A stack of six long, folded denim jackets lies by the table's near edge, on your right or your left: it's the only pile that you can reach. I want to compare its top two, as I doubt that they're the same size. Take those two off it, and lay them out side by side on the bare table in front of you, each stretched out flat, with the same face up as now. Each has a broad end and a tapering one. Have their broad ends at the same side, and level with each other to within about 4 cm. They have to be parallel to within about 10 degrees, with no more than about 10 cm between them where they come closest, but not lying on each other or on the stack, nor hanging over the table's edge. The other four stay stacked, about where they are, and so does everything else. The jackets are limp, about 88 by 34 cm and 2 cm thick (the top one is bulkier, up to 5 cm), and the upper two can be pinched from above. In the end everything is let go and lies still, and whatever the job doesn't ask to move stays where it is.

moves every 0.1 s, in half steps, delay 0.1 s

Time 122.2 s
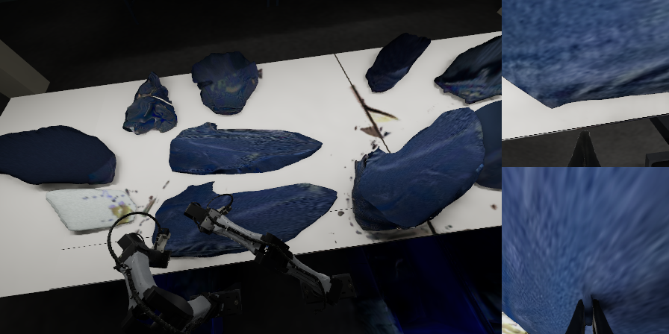C563 R436738296473594519553531421009 L398728256499600500599500490000

L504568496500494498500
L502548508500494498500
L499530518
R494498504502502504492 L497512528
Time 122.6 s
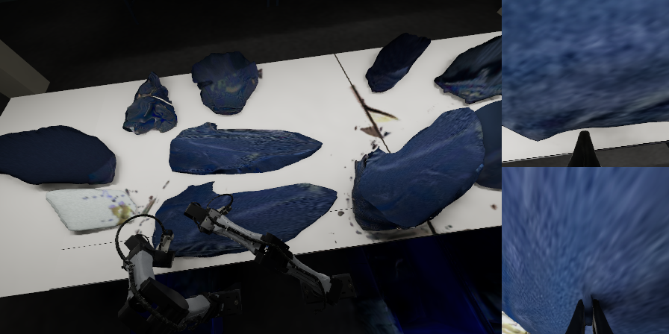C563 R436738296473594519553531421009 L398737256500600499600500491000

R490498505504502504492 L496504534
R486496507504502506492 L496498540
R486496505506500506492 L498496540
R484496505506500506492 L500496532
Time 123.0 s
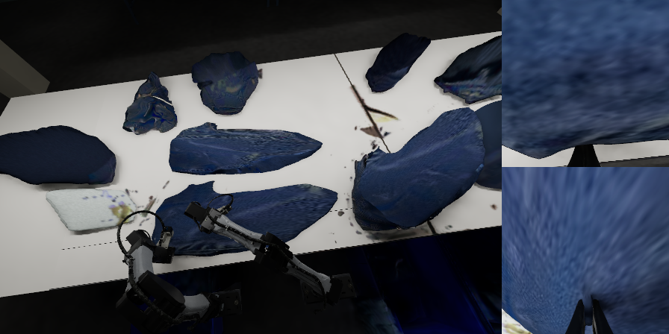C563 R436738298472594520551532421009 L396739260499600498600501492000

R486498501504498504492 L505498524
R486496501504498504492 L505498522
R486496501504496504492 L505498524
R484496501504496504492 L504498530
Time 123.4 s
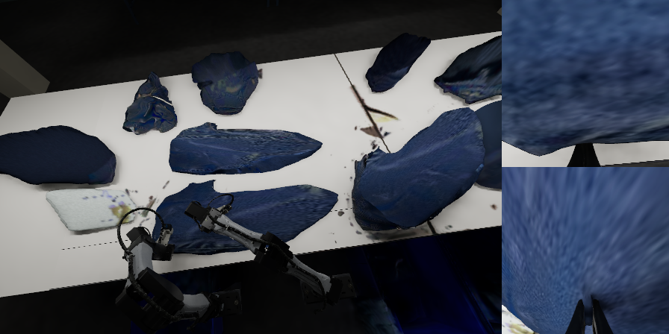C563 R436738299471593522550534420009 L395738262499600498600501493000

R482496501504496506492 L504498532
R482496501504496504492 L507498526
R482496497504494504492 L509498522504500496500
R484496495502494504492 L509498519504500496500
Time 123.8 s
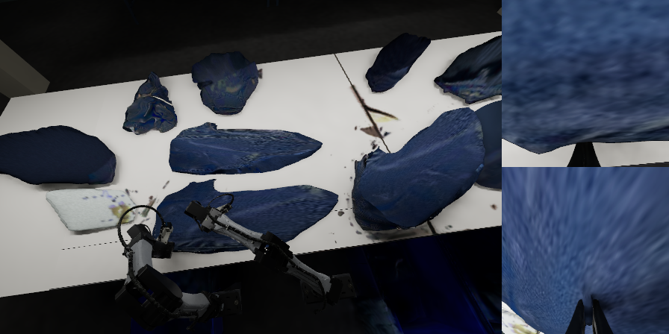C563 R435738300471593523549535420009 L395739264499600497600501493000

R484494493502494504492 L509498517504500496500
R484494493502494504492 L509498517506500496500
R484494493502494504492 L509498517506500496500
R484494493502494504492 L509498517504500496500
R484494493502494504492 L509498515504500496500
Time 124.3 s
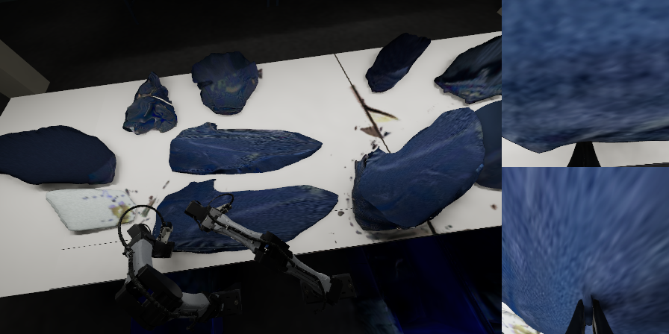C563 R435738300471593523549535420009 L395738264499600497600501493000

R486494491502494504492 L509500513504500496500
R487496489502492504492 L510502509504500494500
R487498489500492504492 L508502506504500494500
R489498489500492502492 L508502504504500494500
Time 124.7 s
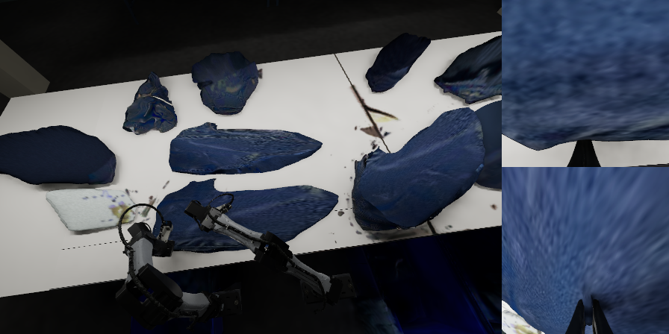C563 R435738301471593524548536420009 L395738265498600497600501493000

R488498491500492502492 L508502504
R488496491500492502492 L508502506
R488496491502492502492 L508500504
R488498491500492502492 L508500504
R488496491500492502492 L506500504
R488496491500492502492 L506500504
R490496491500492502492 L506500504
R490496491500492504492 L504500504
R490496491500492504492 L504502504
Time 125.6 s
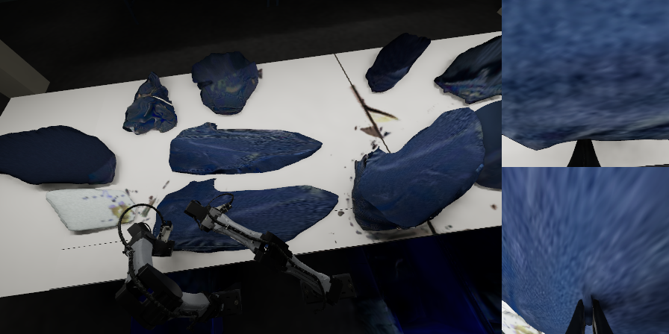C563 R435738301471593524548536420009 L395738266499600498600501494000

R490496491500492502492 L504500504
R491496489500492502492 L504500504
R490496491500492504492 L504500504
R490496491500492504492 L504500504
R490496491500492502492 L504500504
R490496491500492502492 L504500504
R490496491500492502492 L504500504
R491496489500492502514 L504500504
R490496491500492502505 L504500504
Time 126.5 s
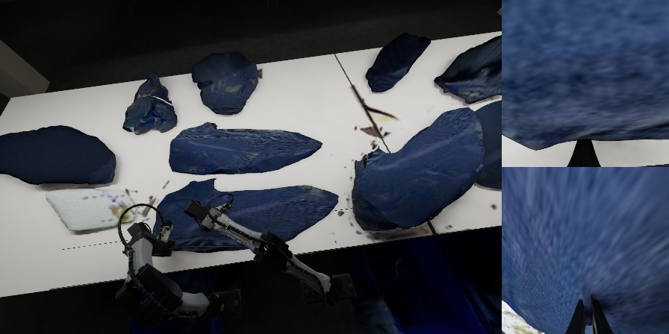C563 R435738301471593524548536420010 L395738266499600498600501494000

R490496491500492502500 L504500504
R519502513506498492500 L498502496
R542508542511506485500 L494502492494502506500
R549510553511508485500 L493502490494502506500
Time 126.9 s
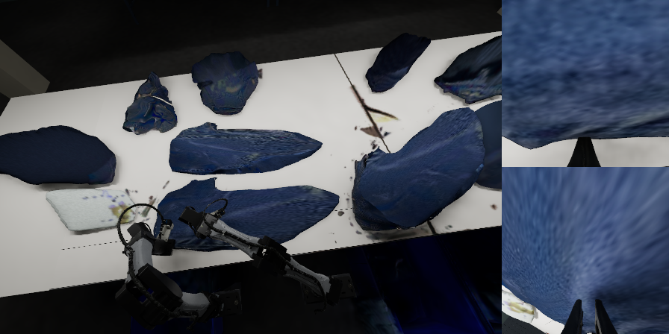C563 R427736292461591516551536422014 L396738268502600502600498494000

R546510546511506485500 L493502490494500506500
R535506528511504487510 L493502488494500506500
R520500507509500488510 L495502488494500506500
R512486495504498494512 L495498474494500504500
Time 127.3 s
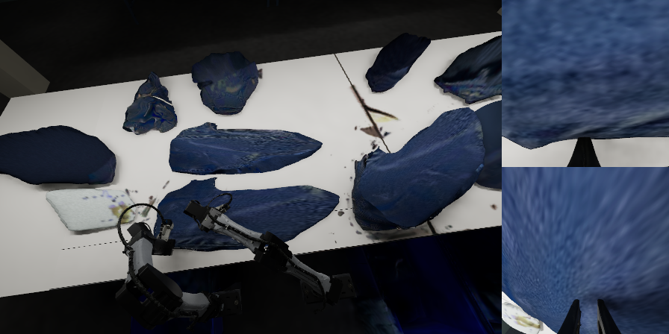C563 R432737300466592521549536421021 L396738268502600502600498493000

R515476489502498494507 L496494460494500504500
R529446480500498496509 L497456452494500504514
R540418472500500496505 L495414448496498506508
R566394463500490492500 L487370445501494514512
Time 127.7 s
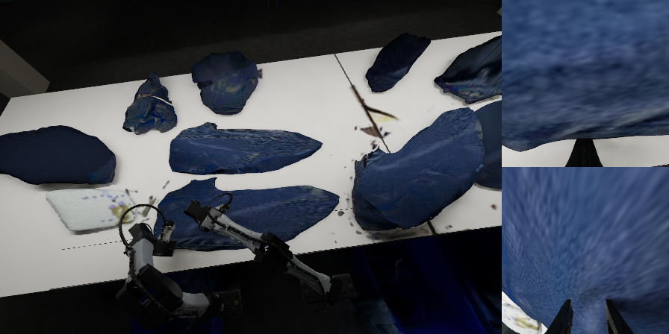C563 R435737299469593522550536421033 L397737266503600501600497491006

R574376464502482494500 L485350443505492518505
R590376461502474492500 L489346439507490520513
R596382459501472490500 L495350436505486520509
R590406465499474490505 L499370438503486518513
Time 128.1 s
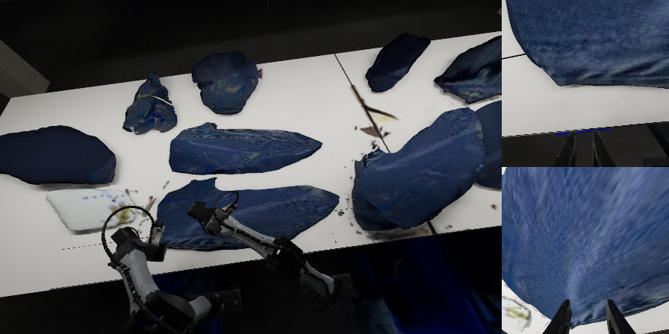C563 R448722293474594520559532426034 L395716263493599510600508494019

R582426470498476492505 L499386440503486518509
R576440470498476492500 L499398442503486518505
R553456475498482494500 L499426448499488514500
R551454477500482498500 L497424452501488514509
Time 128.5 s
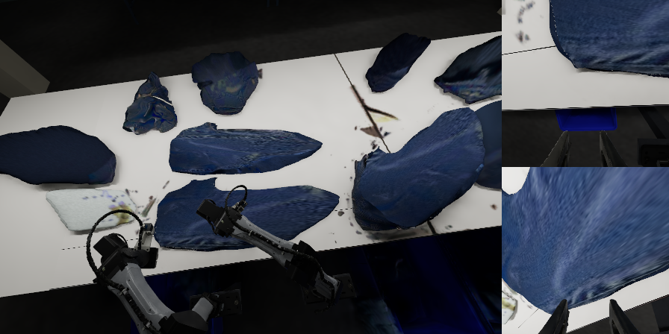C563 R461712290478596518568528432039 L395698258484597516599517499030

R555452479502482498500 L495418452503486516509
R569448478502480498500 L491404451505486520505
R551448485502484502500 L494418456505488518500
R557448485504484502500 L498448462499490514500
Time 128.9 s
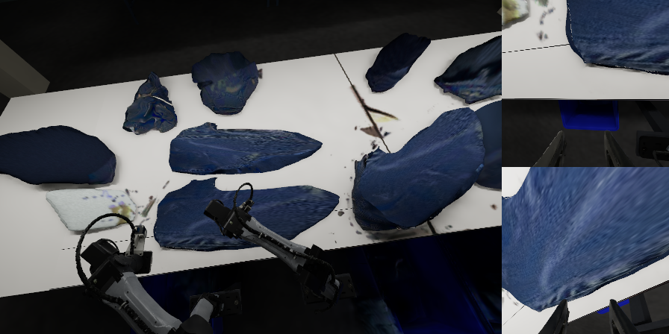C563 R471707288481597517575525438039 L394687256477595519597523504038

R563454483506482502500 L500478466496492506500
R575456482506482498500 L498490470494492504500
R581450486508480500500 L495488472494492506500
R581448488510480503500 L493488472496492506500
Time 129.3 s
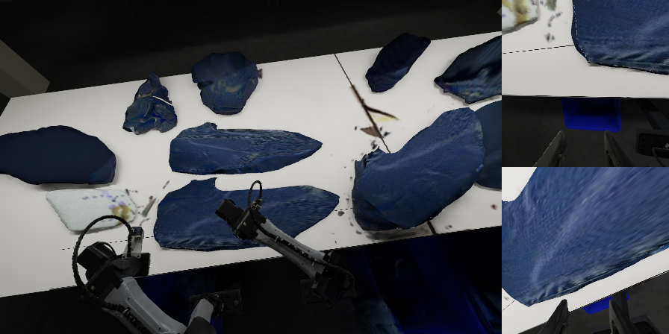C563 R482703286482597518580525445039 L395684255475595521597524505038

R583454488510480501500 L493488474496492506500
R581456486510478499500 L493488476496492508500
R581458488512478499500 L495488482496496508500
R581462488512478499500 L495490488498496506500
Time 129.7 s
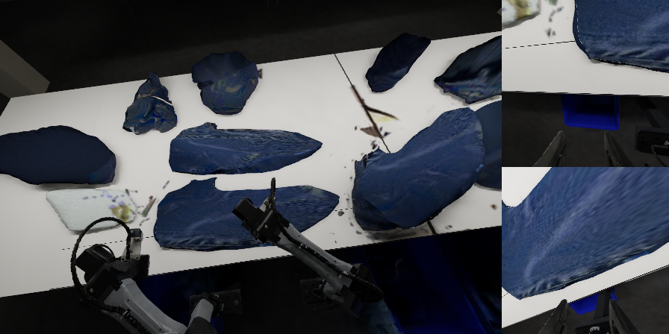C563 R495697285481596521584527453039 L395684252474595519597525507038

R583462488512478497500 L494494492
R583460488512478497500 L496498498
R577464488510478497500
R555474489508482498500
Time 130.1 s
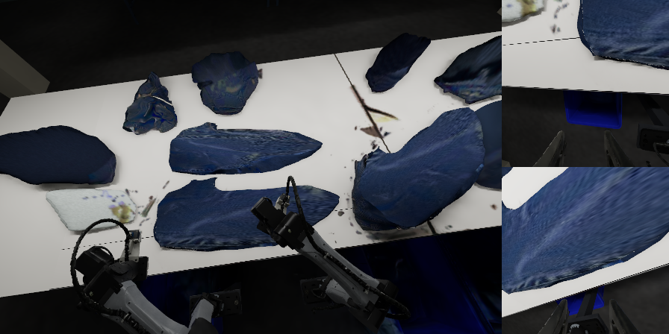C563 R509691285481595524588527462039 L394682251472594518596527508038

R545478488506484498500
R537482490506484500500
R537482490504488500500
R533482490504488502500
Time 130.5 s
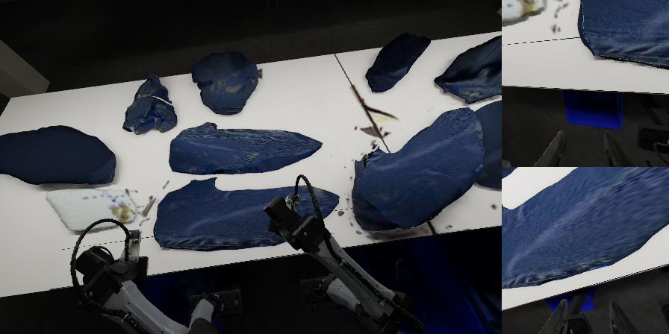C563 R517689284482595526591526469039 L394682251472594518596527508038

R523482489504490502500
R517486489502490504500
R513488489502492504500
R515488491502492504500
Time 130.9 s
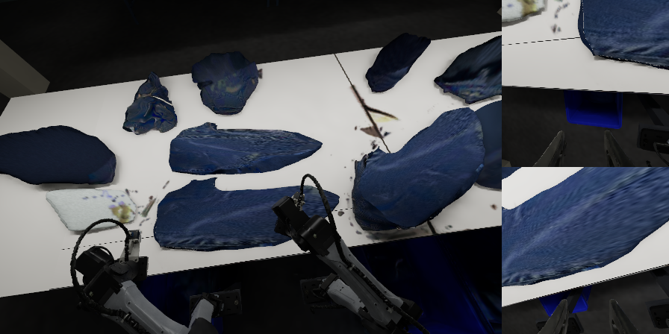C563 R522687284483595527593525473039 L394682251472594518596527508038

R513486489502494506500
R511486491502494506500
R505488490502494506500
R498492492502496506500
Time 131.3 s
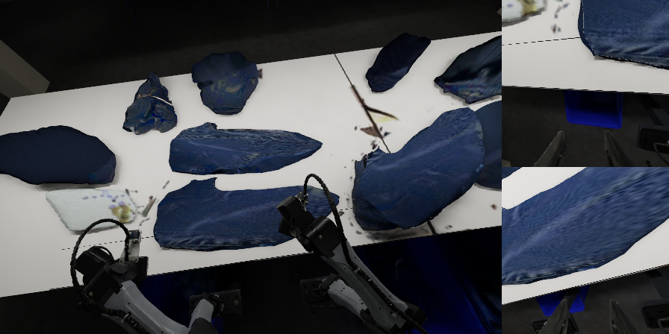C563 R525686284483595528594524475039 L394682251472594518596527508038

R494494492500496508500
R494492492500498508500
R494490494502498508500
R494490494502500508500
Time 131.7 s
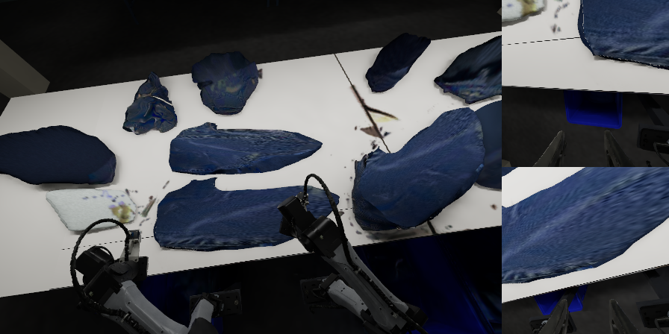C563 R525686283483595527594524476039 L394682251472594517596527508038

R494492494502500508500
R494496498
R494498502
R496500504
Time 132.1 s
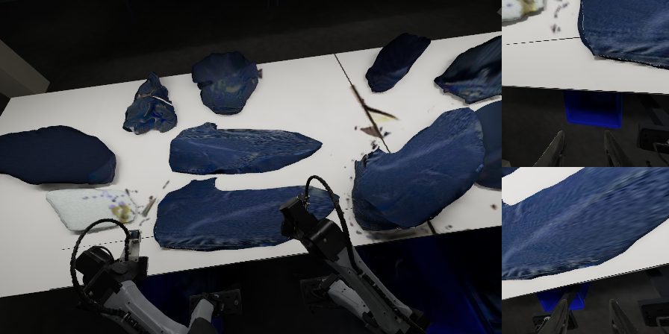C563 R525685282480594528594527477039 L394682251472594517596527508039

R496500506
R498500506
R498500504
hold
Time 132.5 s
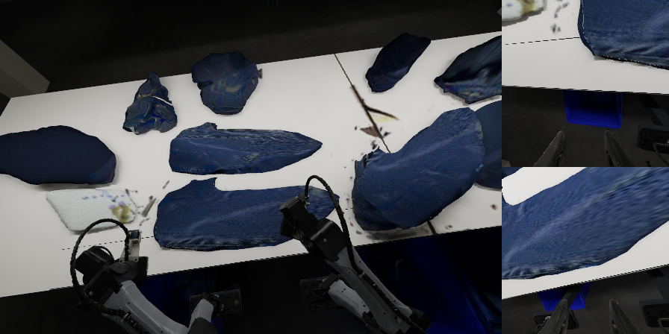C563 R524685282479594528593528477039 L394682251472594517596527508039

hold
hold
hold
hold
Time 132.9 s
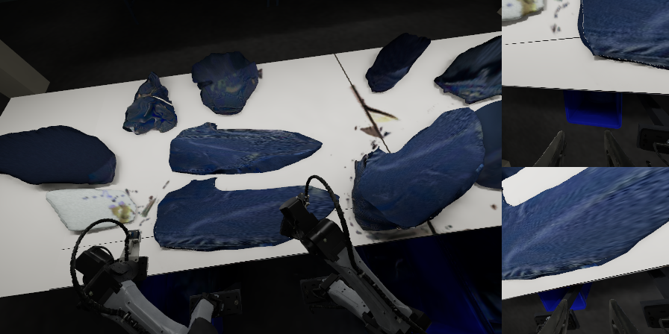C563 R524685283479594528593528477039 L394682251472594517596527508039

hold
hold
hold
hold
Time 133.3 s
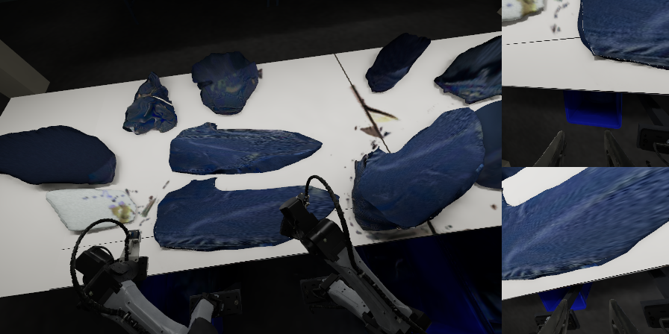C563 R524685283479594528593528476039 L394682251472594518596527508039

hold
hold
hold
hold
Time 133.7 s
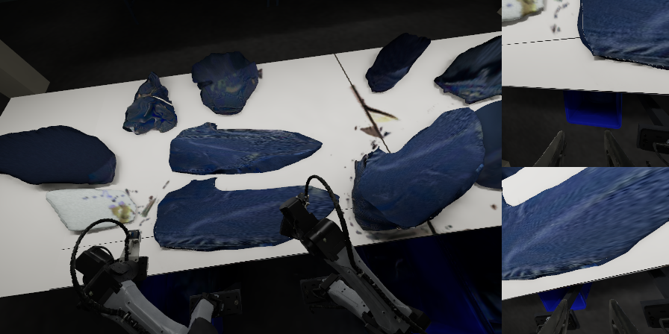C563 R524685283479594528593528476039 L394682251472594518596527508039

done
